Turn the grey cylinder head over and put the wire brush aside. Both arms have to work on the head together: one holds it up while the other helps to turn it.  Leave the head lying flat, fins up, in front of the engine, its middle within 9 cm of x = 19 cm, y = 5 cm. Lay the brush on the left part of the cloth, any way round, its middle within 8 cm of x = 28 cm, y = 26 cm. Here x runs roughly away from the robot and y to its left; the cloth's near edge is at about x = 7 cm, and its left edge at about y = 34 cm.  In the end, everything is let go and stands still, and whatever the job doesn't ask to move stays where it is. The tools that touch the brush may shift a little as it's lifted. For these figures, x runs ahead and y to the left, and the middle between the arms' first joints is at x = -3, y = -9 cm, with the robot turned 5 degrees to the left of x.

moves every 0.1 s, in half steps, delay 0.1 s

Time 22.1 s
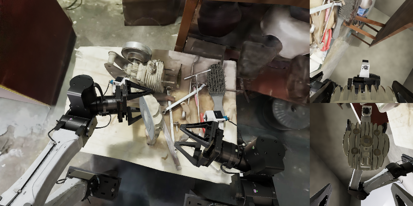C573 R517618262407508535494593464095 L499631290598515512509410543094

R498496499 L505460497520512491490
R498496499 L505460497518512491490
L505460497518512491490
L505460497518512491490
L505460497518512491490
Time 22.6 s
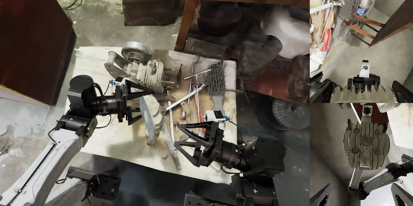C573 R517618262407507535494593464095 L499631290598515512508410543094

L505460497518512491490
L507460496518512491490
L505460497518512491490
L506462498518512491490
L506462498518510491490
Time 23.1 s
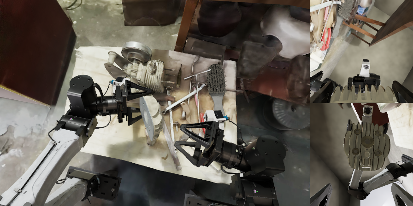C573 R517617262407507535494593465095 L499631289598514511508410543094

L504462501518510491490
L504462501519508493490
L504464501519508493490
L504464501517508493490
L504464501517508493490
L504464501517508493490
L504464501517508493490
L504464501517508493490
R491500498 L502476501511506495490
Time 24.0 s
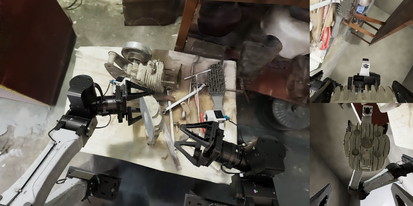C573 R517617262407507535494593465095 L499631289599514510508410542094

R481500499499500502500 L502488501506502498490
R460502496495500503500 L501494502
R444506500490502503500 L501496502
R440506508490504503500 L501496502
R449504518494508502500 L501496502
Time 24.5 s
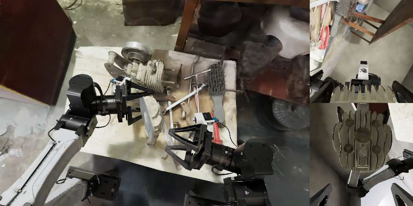C573 R507617258404507527496592462095 L499630289599513509508409541094

R468508527494514502500 L501496504
R479512537494514502500 L501496504
R485514539496514501500 L501496502
R487514538498512501500 L501496502
R493512535500510500500 L501496502
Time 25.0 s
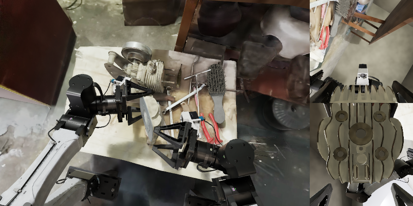C573 R500618261404507529494591460095 L499630289599513509508409541094

R496510532502510499500 L501496502
R498508532502508499500 L501496504
R497506530502506499500 L501496502
R497506528502506499500 L501496502
R496502526502506499500 L501496502
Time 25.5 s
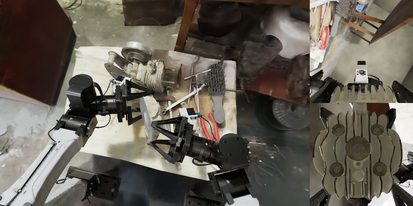C573 R499620264405507530494591460095 L499630289599513509508409541094

R500500523500506500500 L501496502
R501500518499506498500 L501496502
R500500516498506499500 L501496502
R500500516498506499500 L501496502
R500500516498506499500 L501496502
R502500516498506499500 L501496502
R502500516498506499500 L501496502
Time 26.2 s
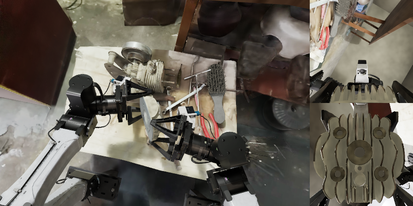C573 R499620265405506530493592461095 L499630289599513509508409540094

R502500516498506499500 L501496502
R502500516498506499500
R502502516498506499500
R502502514
R501502510
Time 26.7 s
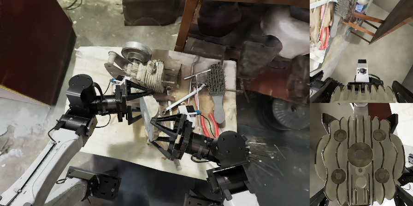C573 R499620266405507531493592460095 L499629289599513509508409540094

R502502508
R502502508
R502502506
R502502506
R502502506
R502502506
R502504506
R502504506
R502504506
R502504506
R502504506
R502504506
R502504506
R501502504
R501502502500502500460
R501502502500502500460
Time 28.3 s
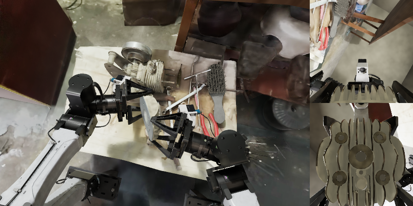C573 R499620267406507532493592460094 L499629289599513509508409540094

R501504502500500500460
R501504502500500500460
R501504502500500500460
hold
hold
hold
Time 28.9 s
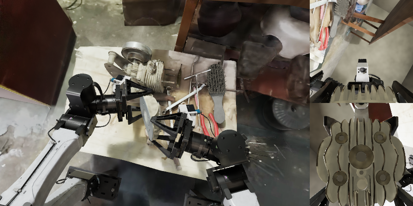C573 R499620267405507532493592460094 L499629289599513509508409540094

hold
R502502499501500498490 L504496499501500498490
R506500498505500497490 L506492498505500495490
R513498494514500490490 L514484498514498490490
R518496491519498487490 L520478497519496487490
